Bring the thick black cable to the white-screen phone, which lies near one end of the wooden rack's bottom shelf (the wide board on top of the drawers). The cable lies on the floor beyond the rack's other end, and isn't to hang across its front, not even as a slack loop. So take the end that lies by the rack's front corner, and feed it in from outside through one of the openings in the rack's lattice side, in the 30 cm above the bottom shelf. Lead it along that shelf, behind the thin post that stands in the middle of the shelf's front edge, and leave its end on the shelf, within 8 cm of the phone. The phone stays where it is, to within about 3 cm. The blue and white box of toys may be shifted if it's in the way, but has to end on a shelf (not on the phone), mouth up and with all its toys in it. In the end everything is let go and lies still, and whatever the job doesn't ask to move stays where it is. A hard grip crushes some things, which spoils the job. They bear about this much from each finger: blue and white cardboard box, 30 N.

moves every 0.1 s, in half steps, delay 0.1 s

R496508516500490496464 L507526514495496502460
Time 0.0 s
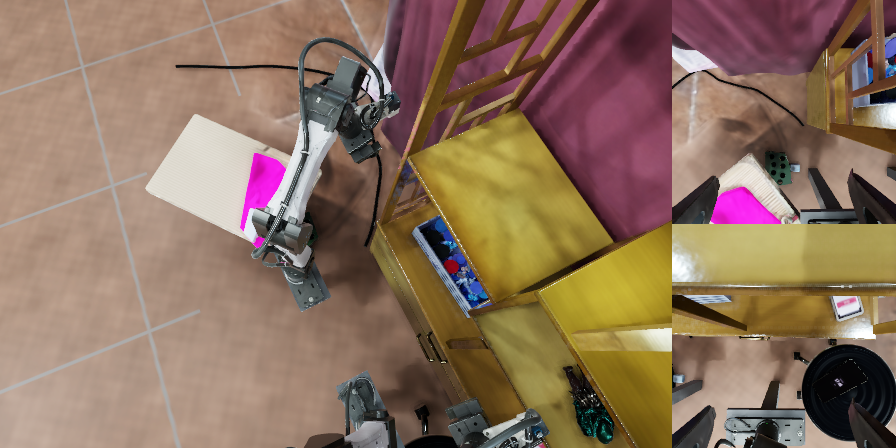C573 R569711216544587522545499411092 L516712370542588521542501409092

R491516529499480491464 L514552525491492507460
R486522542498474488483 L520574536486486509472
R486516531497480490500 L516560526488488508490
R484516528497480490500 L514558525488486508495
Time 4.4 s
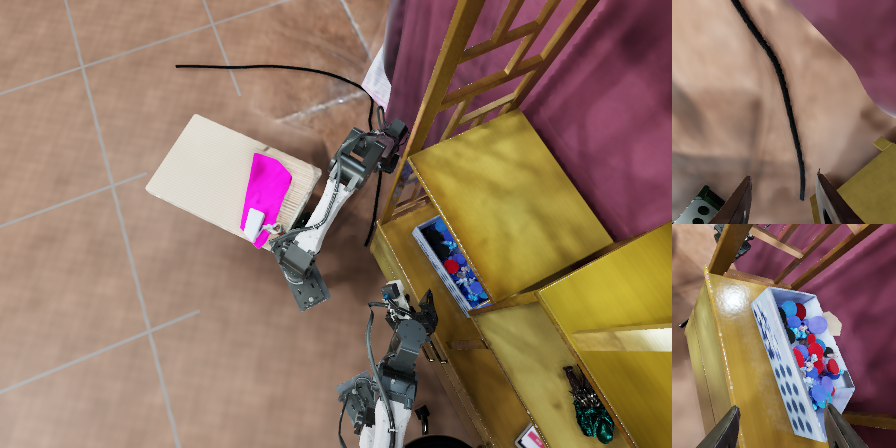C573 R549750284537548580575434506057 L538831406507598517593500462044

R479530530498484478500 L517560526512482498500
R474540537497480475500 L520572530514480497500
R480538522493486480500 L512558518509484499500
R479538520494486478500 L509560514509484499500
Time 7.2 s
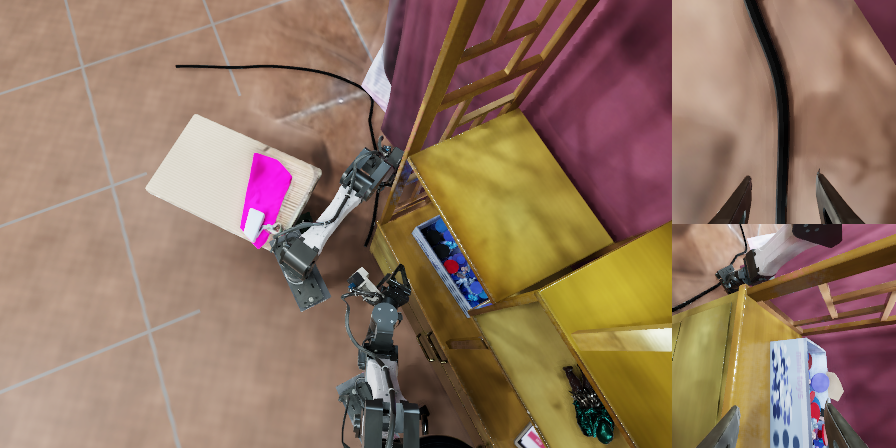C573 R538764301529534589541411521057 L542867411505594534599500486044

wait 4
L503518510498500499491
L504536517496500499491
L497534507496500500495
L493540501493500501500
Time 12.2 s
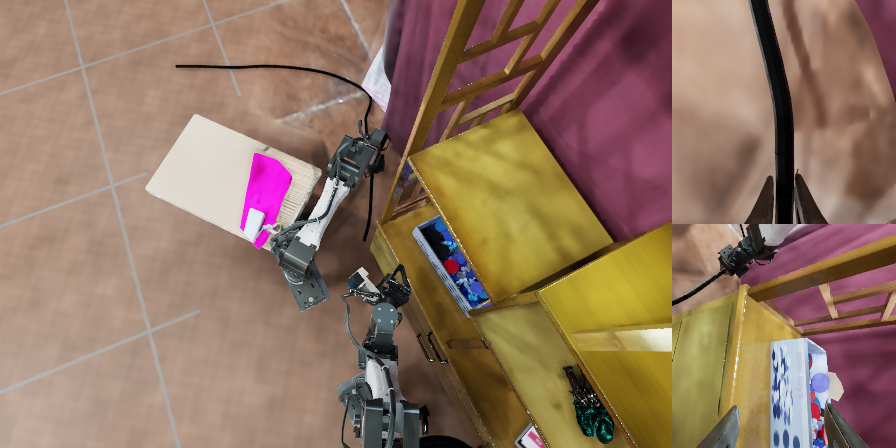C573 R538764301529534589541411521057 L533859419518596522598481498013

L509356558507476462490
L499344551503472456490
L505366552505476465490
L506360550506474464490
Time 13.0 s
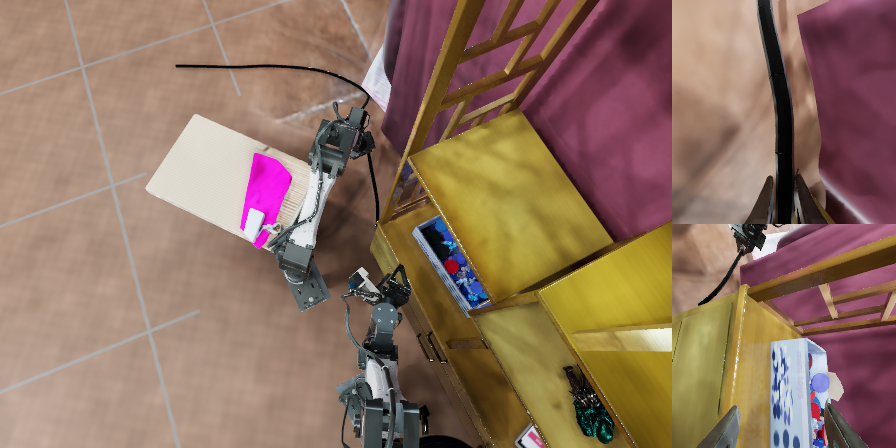C573 R538764301529534589541411521057 L527833426542587525586453522013

L498354532505474461490
L490340526501470455490
L496362533503478465490
L497354533504478463490
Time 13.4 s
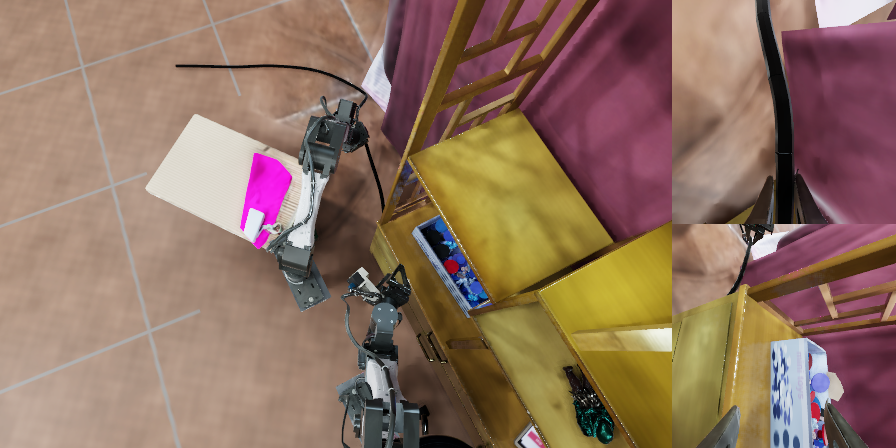C573 R538764301529534589541411521057 L524820427551581529574441533013

L497350525504478458490
L488336519501474453490
L491358522504480463490
L491352522504480463490
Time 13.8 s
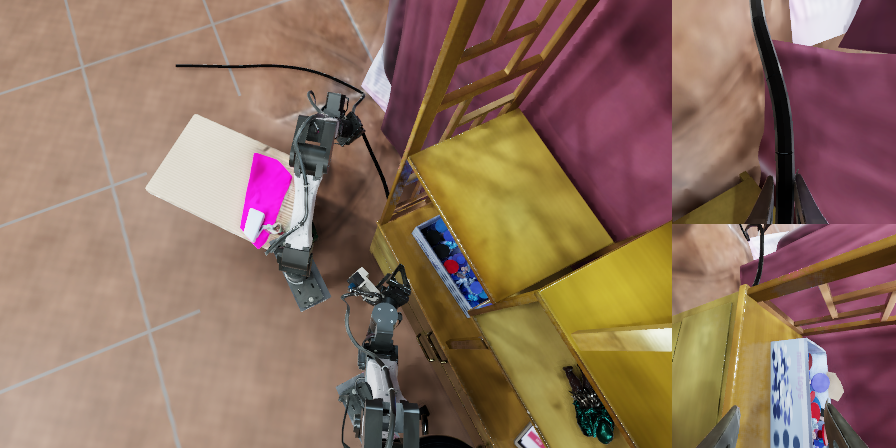C573 R538764301529534589541411521057 L520806429560572534559431542013

L490348515504478458490
L483332510501476453490
L489356511504482463490
L500388511506490474490
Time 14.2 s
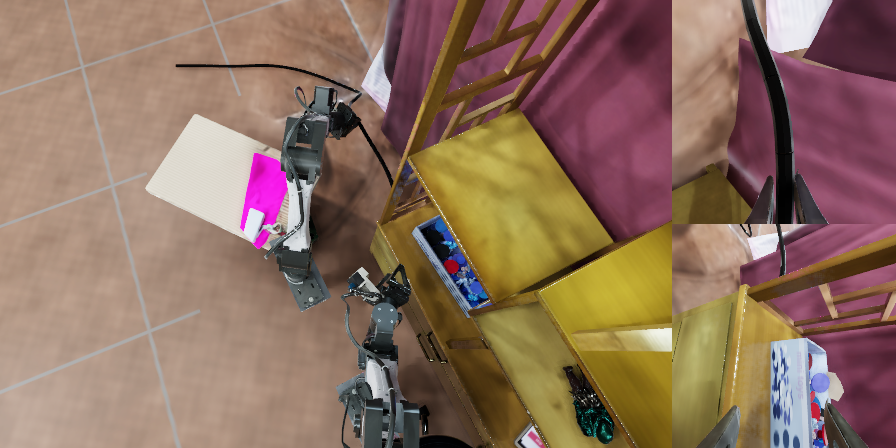C573 R538764301529534589541411521057 L516792431567562540541423549013

L511424504504496484490
L513442499504500489490
L513444501506500491490
L511444500507500492490
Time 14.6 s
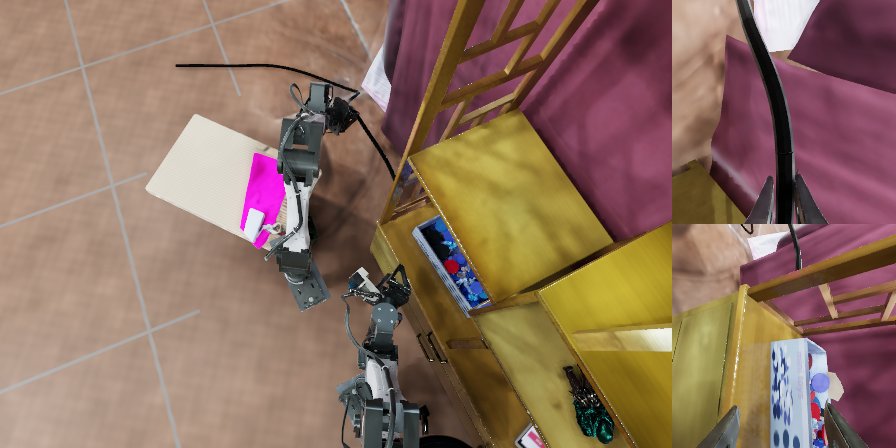C573 R538764301529534589541411521057 L516787432569559542535422551013

L509446504509500493490
L509454506509502495490
L507472503505502498490
L506490500
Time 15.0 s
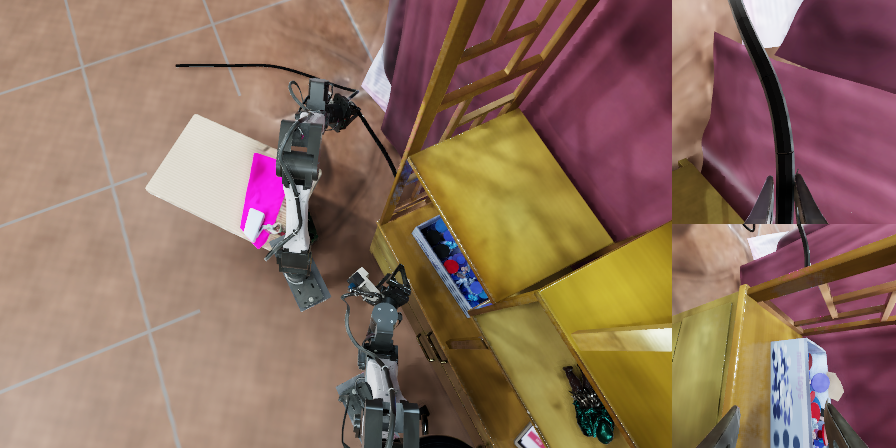C573 R538764301529534589541411521057 L516781432571555544532419549013

L504500500
L504500500
hold
R507500505496512499500 L515502474506508502490
R512502509493522497500 L528504446510516502490
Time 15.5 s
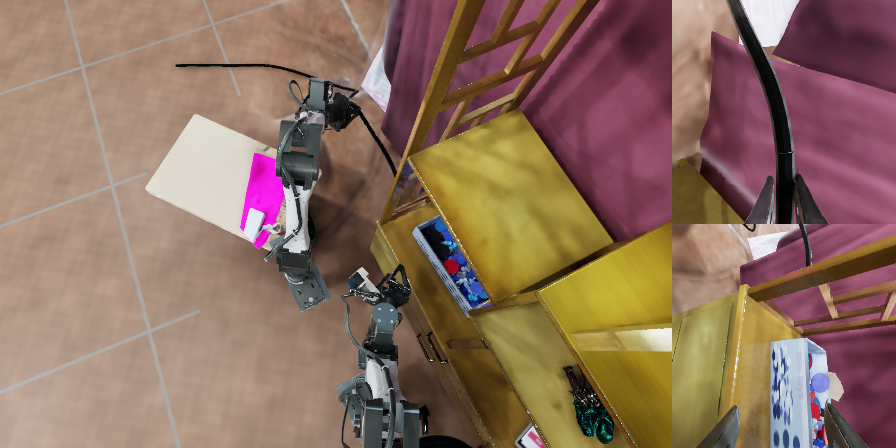C573 R537764301529534589541411521057 L516780432571555544532419549013

R515498510493524497500 L529504445510518502490
R525480519499532497500 L537502435507518503490
R528474522501536498500 L539500429507514503490
R526476521501534498500 L536500432506512502490
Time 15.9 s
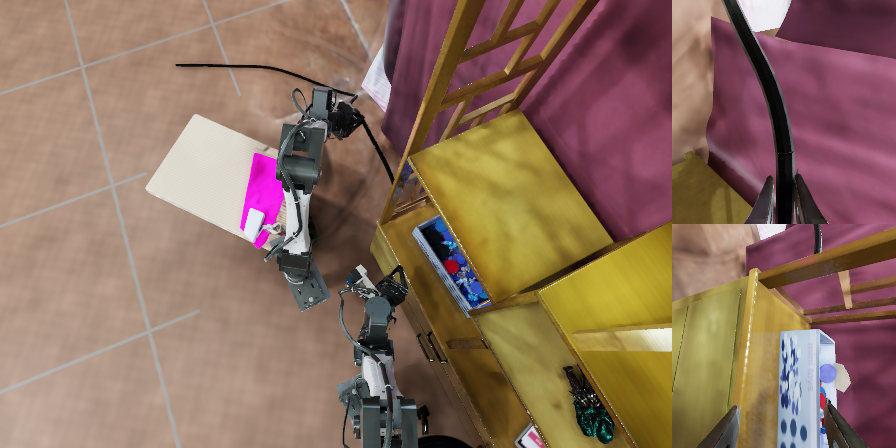C573 R538767301538541583541412525057 L520781423573554541535418545013

R528474517501536498500 L534500430505510504490
R528476516501538498500 L529504428504506506490
R524474516503536497500 L524506434504504506490
R524474516506538496500 L527506433504504506490
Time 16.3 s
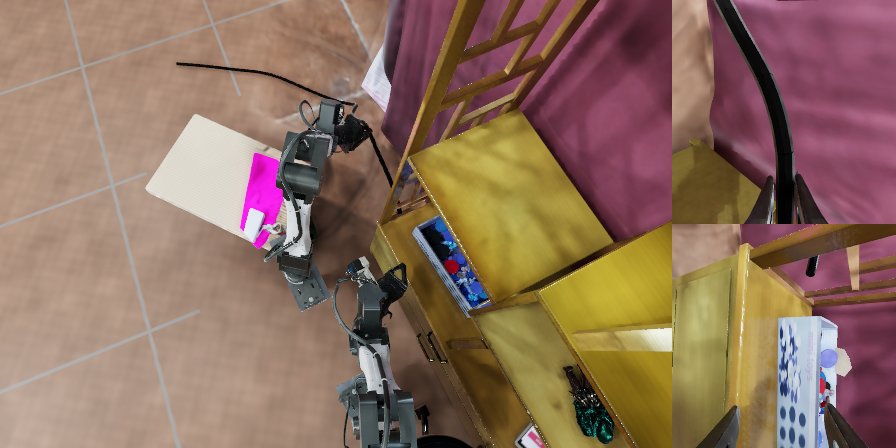C573 R540768302550545574542413525057 L525780411575554538539417541013

R525474514504538495500 L526506429502504505490
R523474511504536495500 L523508432
R523470511507536492500 L526504431
R523470511506538491500 L524504428501502503490
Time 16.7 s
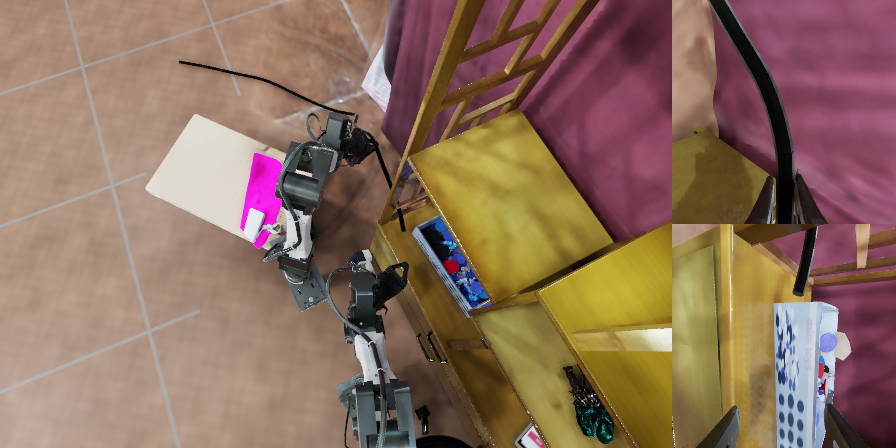C573 R542768303562546564542412522057 L530780399575554537541417538013

R522474511506534491500 L522506433
R522472511508536490500 L521506431
R520472510509536488500 L521504426
R517472511509534488500 L518506432
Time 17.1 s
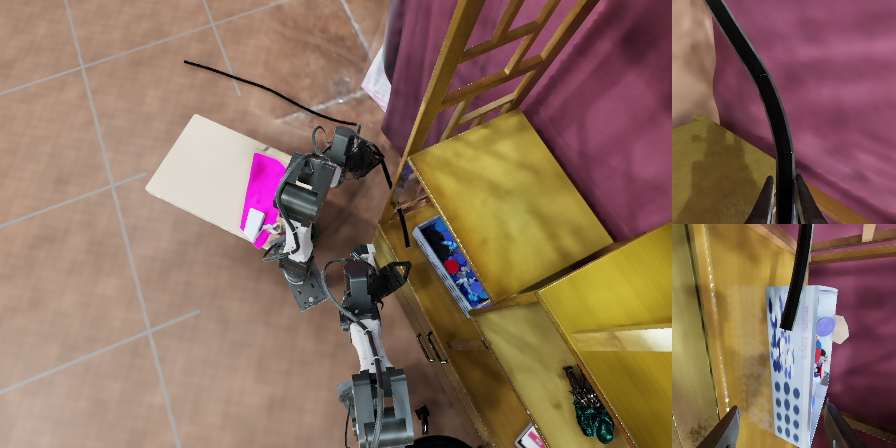C573 R544768303572545552541411521057 L533779388576554536542417536013

R520470510512534485500 L518504434
R520470510512534485500 L513504436497494501490
R519472507512532485500 L509504439497494501490
R514472508513524488500 L506506459497494503490
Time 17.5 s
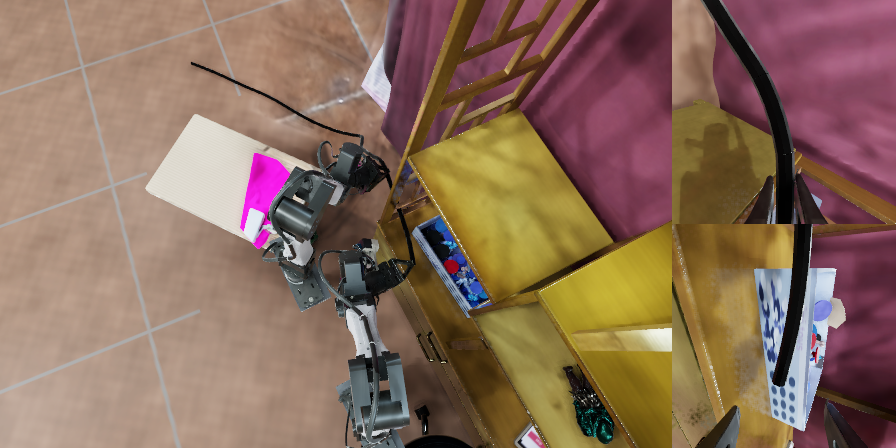C573 R546768303582541540537409518057 L537777376577553536541416536013

R513470510515520489500 L501508470497490503490
R512472509513518488500 L498510473497488503490
R511476511511518487500 L497512471497488503490
R509478510509516488500 L497510475495488502490
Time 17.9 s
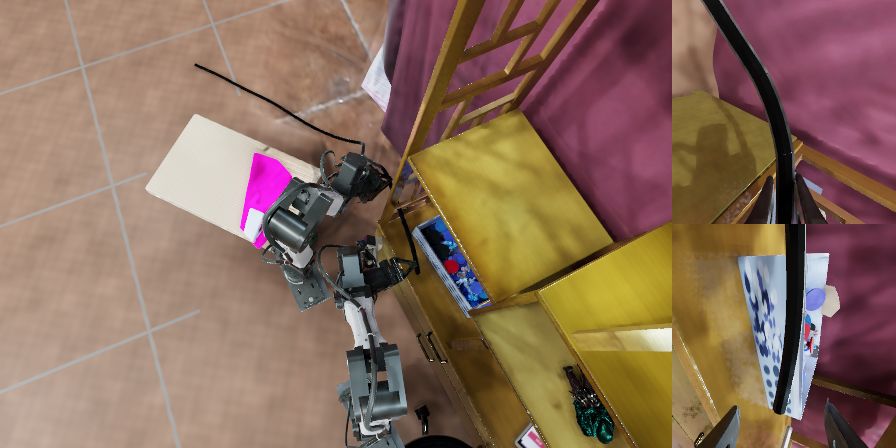C573 R548767303587537534534407514057 L538776369576553537540417538013

R509478510510514491500 L495510481497488503490
R507476509512512492500 L495510485497488503490
R507476509510510491500 L495512485497490503490
R507478509508510490500 L494512487497490503490
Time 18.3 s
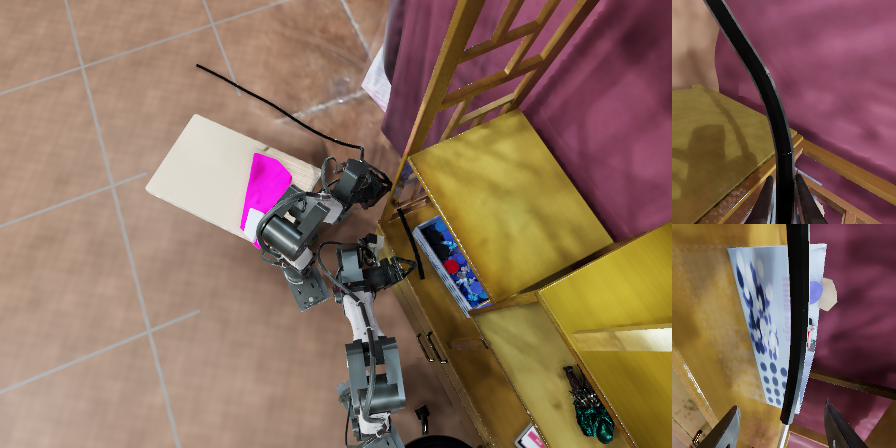C573 R548767303589534530532406513057 L538776365575554538538417541013

R507480509508510490500 L494512487499490504490
R504480510509510493500 L495512491499492504490
R504480510509508495500 L494512498499494504490
R502478512510506496500 L495514502500494504490
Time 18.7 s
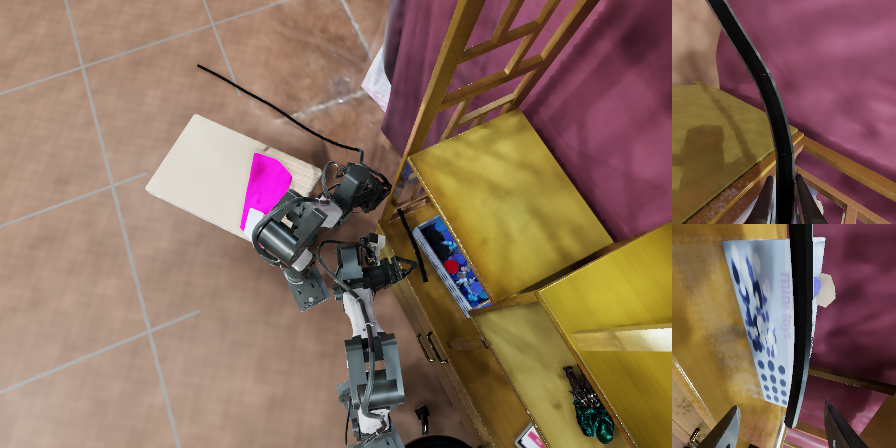C573 R549767303591532527530405513057 L538775363575554540537417542013

R502478512510504496500 L496514500500496504490
R501484507506504496500 L496514500500496504490
R501490503 L496514500500496504490
R501496503 L496514500
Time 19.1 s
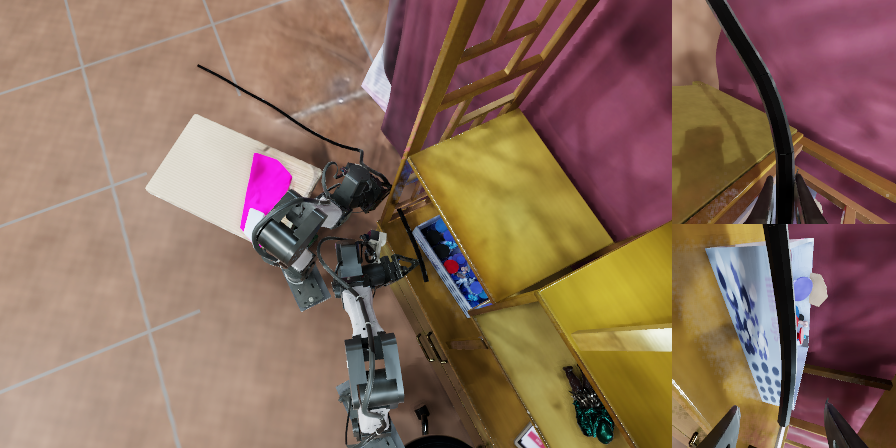C573 R549764304592530527529405508057 L538775363574553540537417542013

L495514502
L496512500
L496512500
L498510499
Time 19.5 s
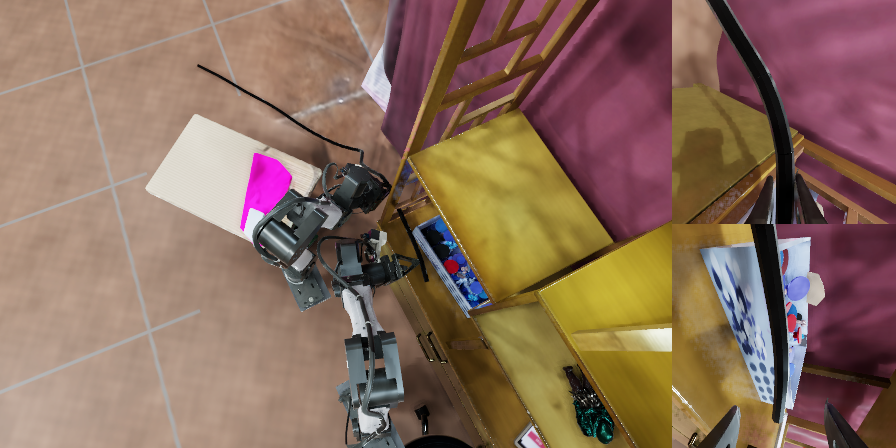C573 R549764304592529526528404508057 L538776363574554541537417542013

L498506499
hold
hold
hold
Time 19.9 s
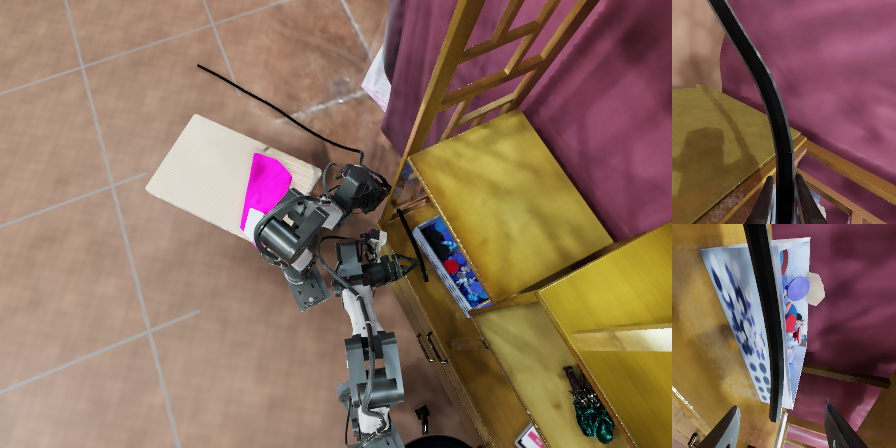C573 R549764304592529526528404508057 L538777363573555541537418543013

R519508506500502500488
R534516511501502498488
R543522511497504497494
R539524494486502497500
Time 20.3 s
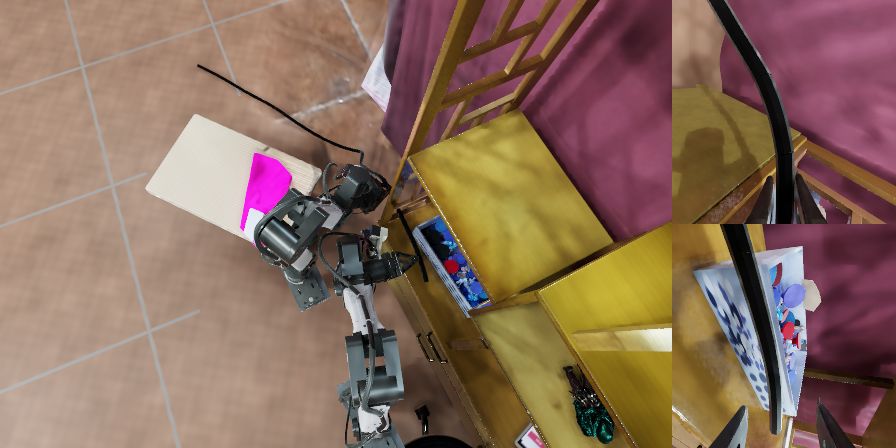C573 R551764307592527528528404501045 L538777363573555541537418543013

R535528488484502498500
R532524491488500497500
R532530489487502499500
R530532484483502500500
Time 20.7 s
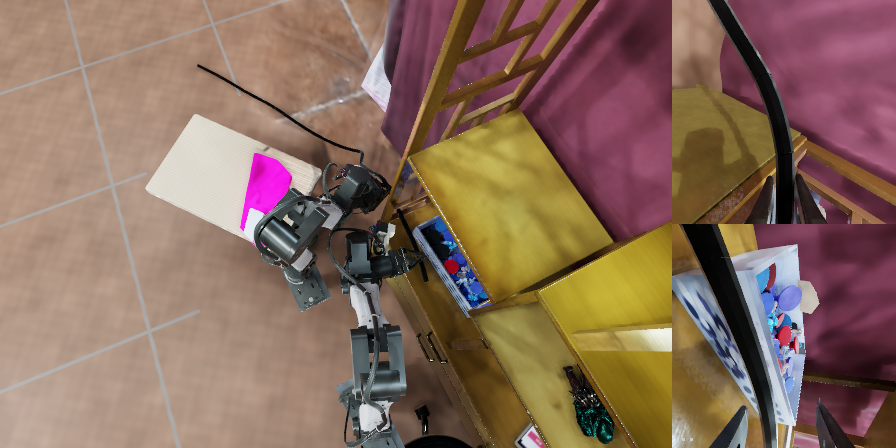C573 R555764309593525526527404499045 L538777363573555541537418543013

R527532487485500500500
R525526491489500500500
R523526490489500500500
R523530485487500501500
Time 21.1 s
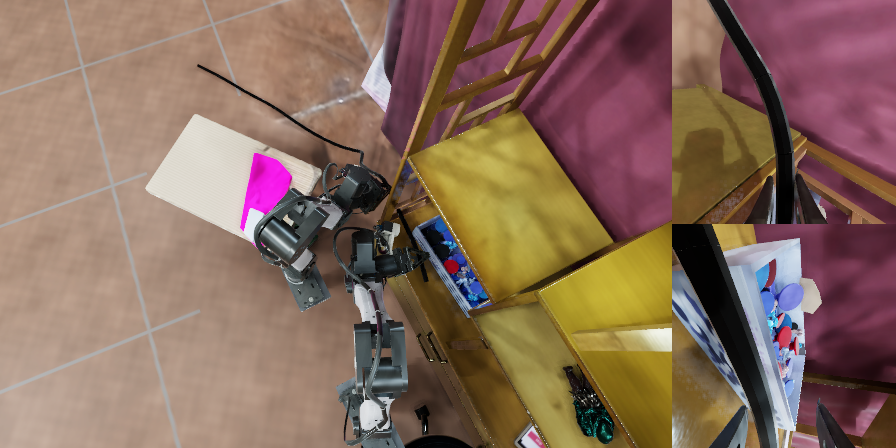C573 R558766310594525525525403500045 L538777363573555541537418543013

R519528486488500502500
R515524484488498502500
R510522485490498503500
R509522484490498503500
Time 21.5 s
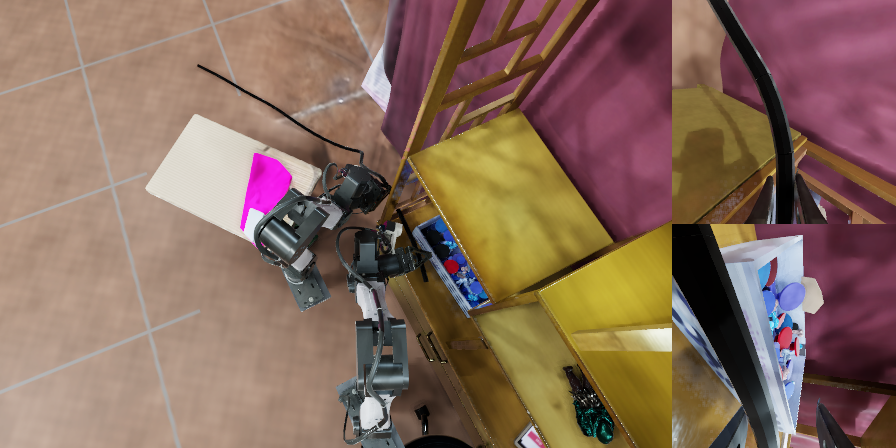C573 R560767310594524524525403501045 L538777363573555541537418543013

R509522484490498503460
R509522484490498503460
R509516488492500503479
R508508490496502500488
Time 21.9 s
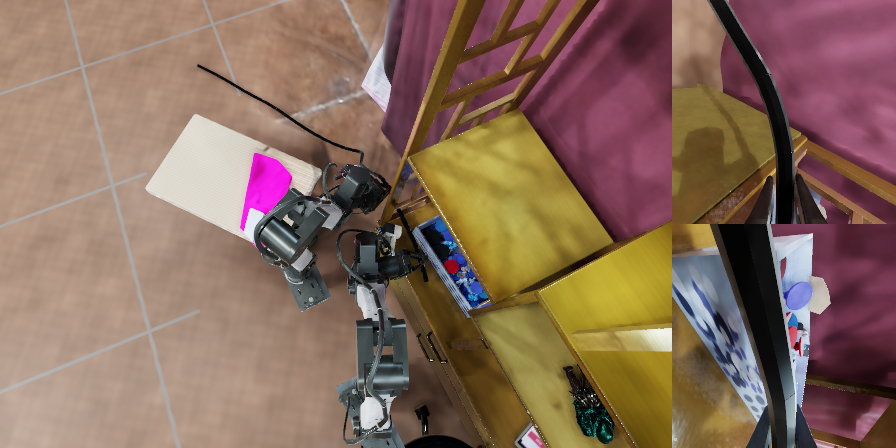C573 R560769309593526525526404504012 L538777363573555541538418543013

R507504492498502499489
R506502491498502499489
R506500491
R505498493
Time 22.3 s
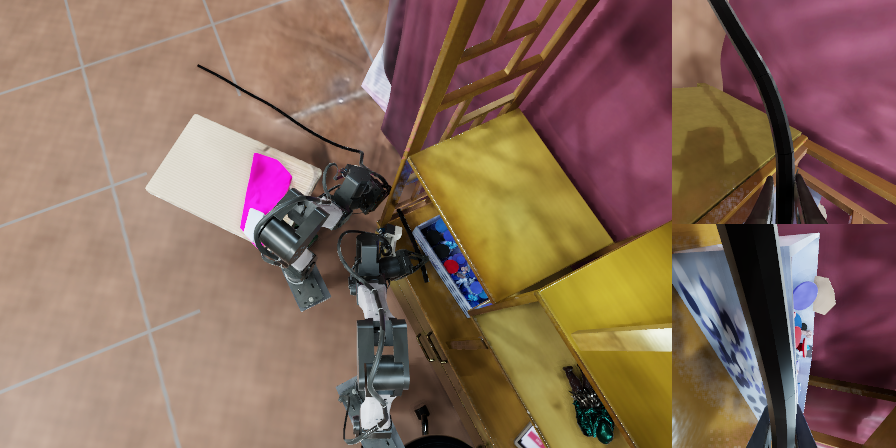C573 R560770309593528525527404505012 L538777363573555541538418543013

R505498493
R502496494
R501496496
R501496496
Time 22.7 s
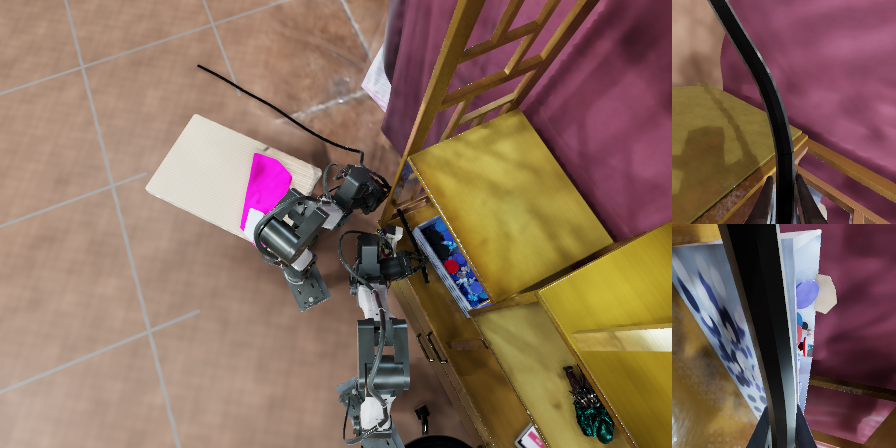C573 R561770308593528524527404506012 L538777363573555540538418543013

R501496498
R501494498
R501496498
R501494498
R501494498
R501494498
R501496498
R501496498 L499500502500498500529
R501496498 L499500502500498500529
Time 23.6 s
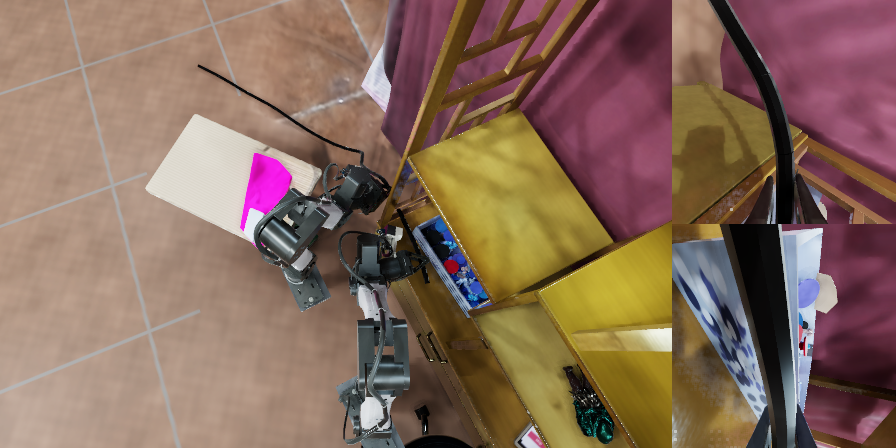C573 R561770308593528524527404507012 L538777363573555540538418543016

R499496502 L499500502500498500521
R495494513506498500490
R495494513506498500490 L501504496
R496494511506498502490 L501504496
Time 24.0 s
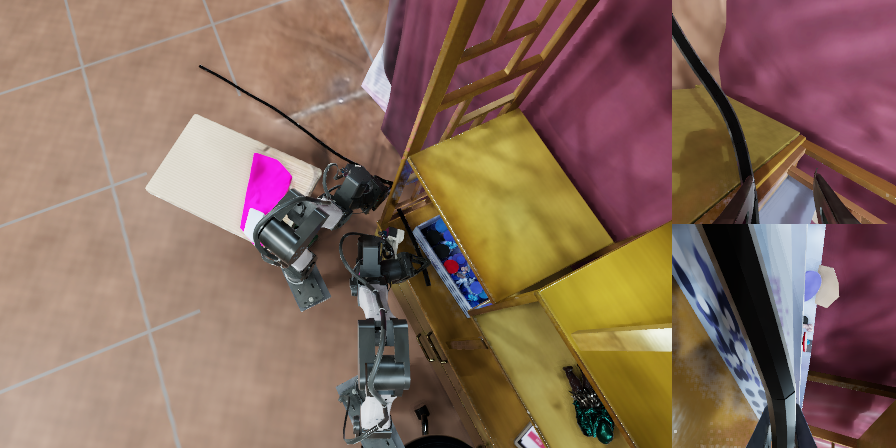C573 R562770307594527522526404508012 L538776363573554542537417542040

R494496510 L478492480497502501511
R494496510 L456480465497500503511
R496496511 L439468454497500503506
R496496509 L455476467
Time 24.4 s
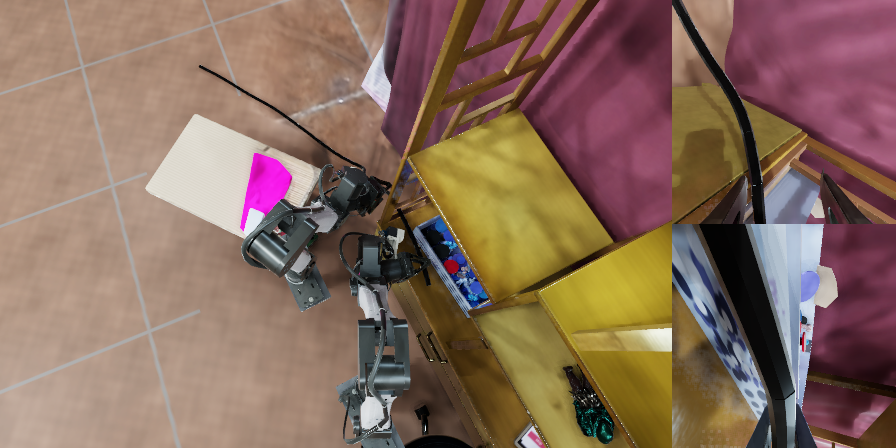C573 R562770307594526522525404507012 L533774360571556542538419544050

R501492492501494503490 L461498457498502506500
R507488477500492506490 L457524440491500516500
R509488461493488508490 L448534425488498519500
R508488462491490507490 L464522451495498513500
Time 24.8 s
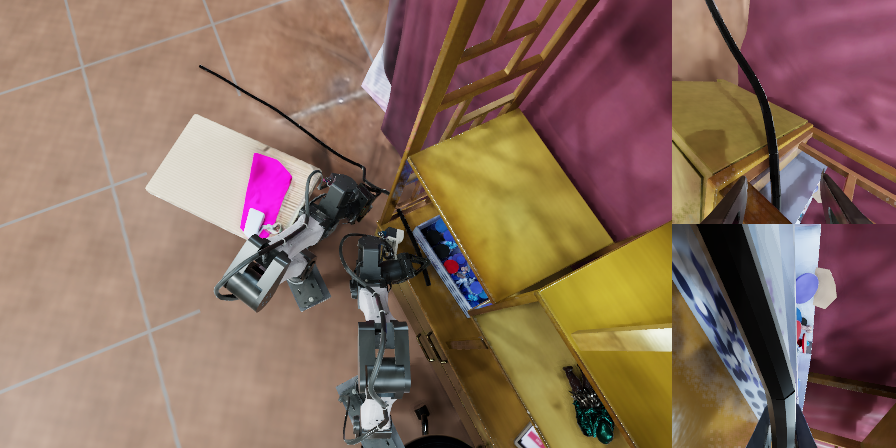C573 R561770306593528525527404507012 L525772352569560541540422547051

R518492460491490507490 L473522448495498513500
R526496457489488506490 L475532432491502518500
R531496448487486506490 L472536418488502519500
R526496457486490503490 L478526446492498514500
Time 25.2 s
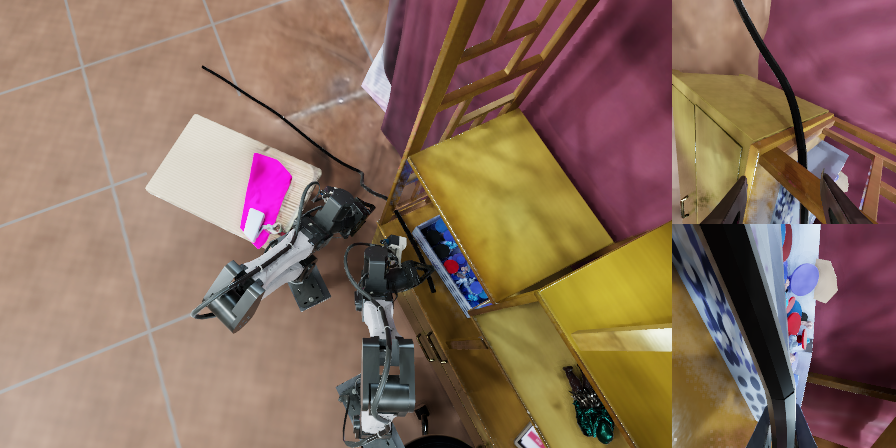C573 R564768301590532529530405509012 L521774341565566537547426548051

R526498457484488502490 L498518450494500509500
R527500455486488503490 L517516442496508505500
R531500444483486504490 L526516429495512502500
R524502456486490503490 L510518452496504505500
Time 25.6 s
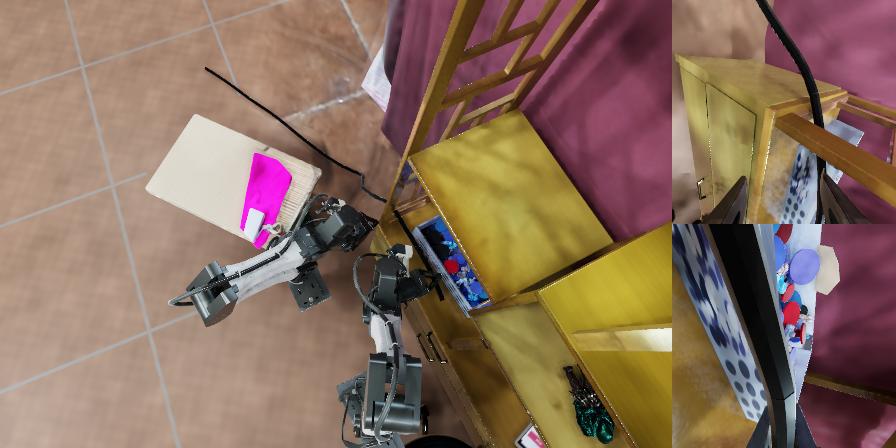C573 R568766295588535533532406513012 L524774331568566532552426544051

R521504459487488501490 L520512465498500499500
R521506457487486501490 L539504468502500494500
R526506446486484503490 L553502459503506493500
R522504455487488501490 L530514473
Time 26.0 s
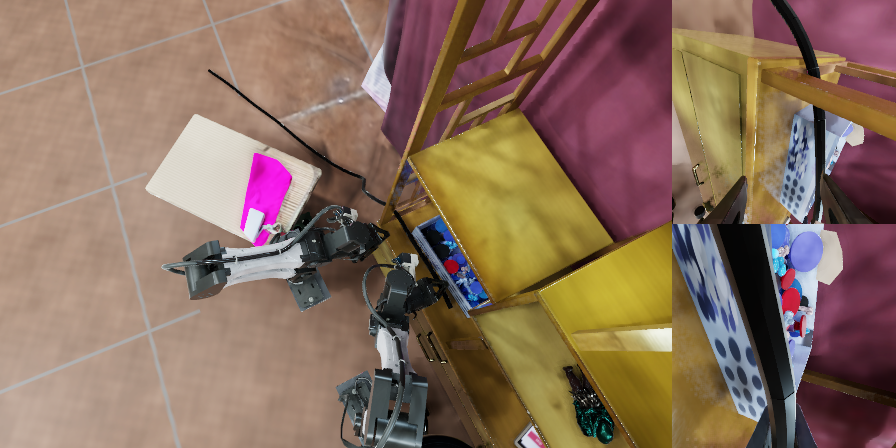C573 R571765290585537537533407517012 L532771322574561527550422539051

R522506455487488499490 L529508475502498494500
R525510454486486499490 L542494469506500485500
R527512448484484498490 L548496461508502486500
R521512457486486499490 L526514474506498496500
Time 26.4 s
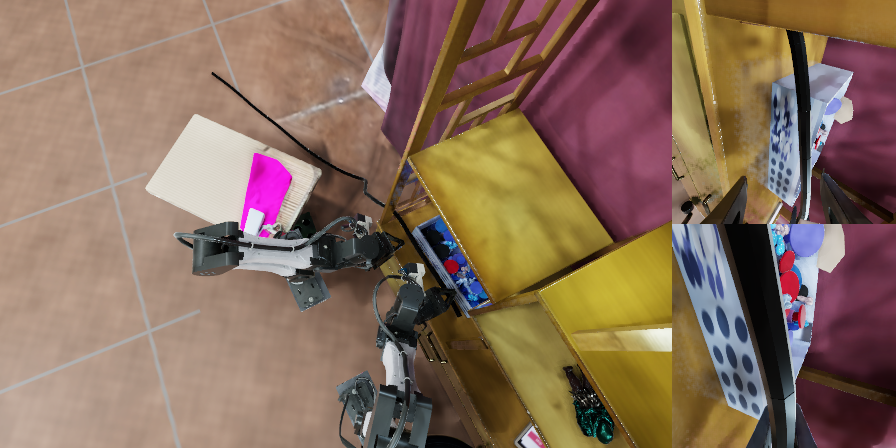C573 R576764285583538540533408519012 L542767316582552525543416534051

R514514460486488499490 L516514481505496498500
R508516462487490499490 L516506483505496493500
R508514462488492497490 L514508480504498495500
R508512462488494497490 L509514484505498498500
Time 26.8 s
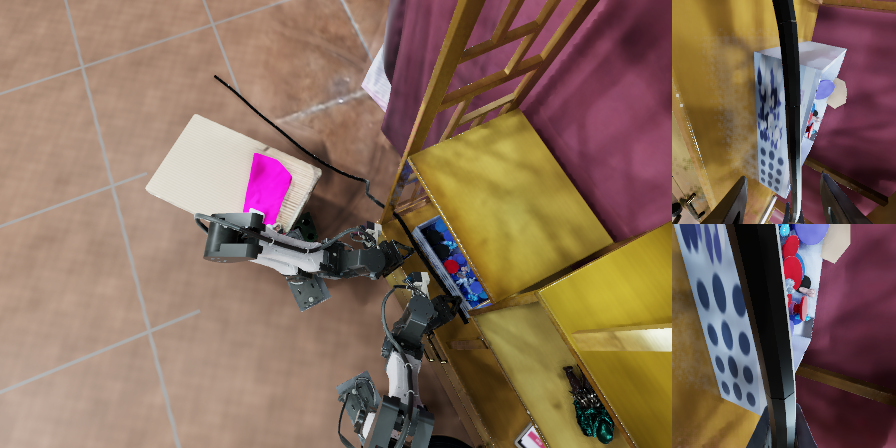C573 R578764281581539544532408523012 L547766311586545525537413532051

R508512462488496497490 L505514487504498500500
R508512464490498498490 L504514491506498502500
R509514467491498496490 L501516492504498501500
R509514467491498496490 L504512491504498500500
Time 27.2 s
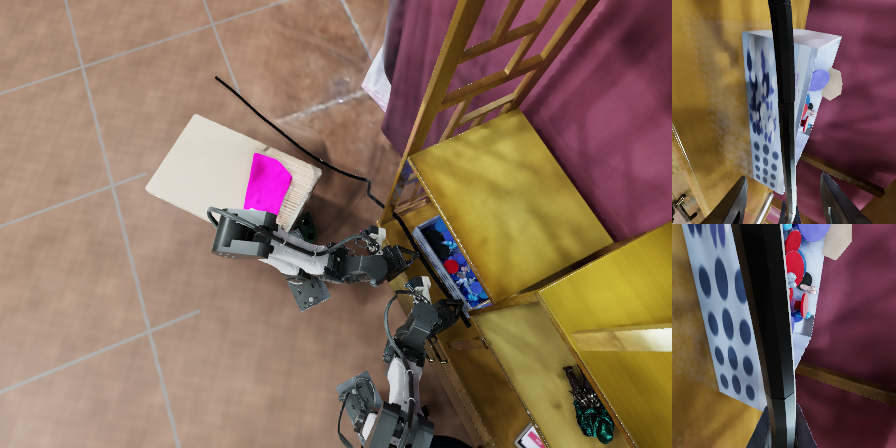C573 R579764279580539546531408524012 L550765308588541525533411530051

R507514466488500497490 L504512491504500500500
R507514466488500497490 L501516492
R506512468490500498490 L498518495
R504516469490502498490 L496516499
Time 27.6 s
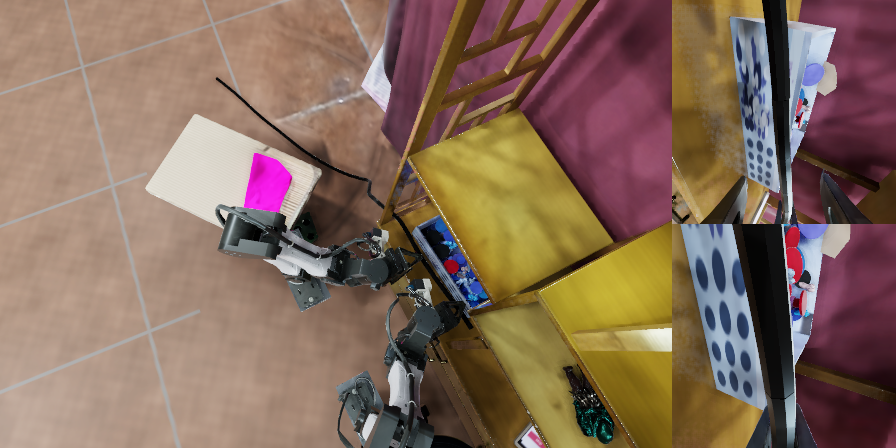C573 R580764278580539547530408525012 L552764306589538526531409529051

R502516473490502498490 L496514499
R503516475490502498490 L496512499
R504516474490502498490 L496512499
R503516475490502498490 L496512499
